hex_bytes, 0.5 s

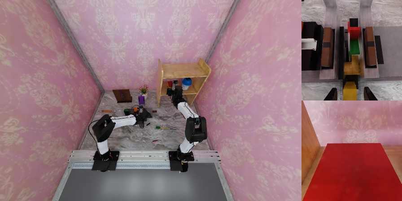R 207 624 643, -5 28 96, 100 1 5, 76. L -85 832 453, -2 77 64, 100 0 4, 38. Camera 898, 0 79 62, 100 0 0

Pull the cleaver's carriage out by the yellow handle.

8037FF80A80680980D4BC7FB7F27FC800800800EBD
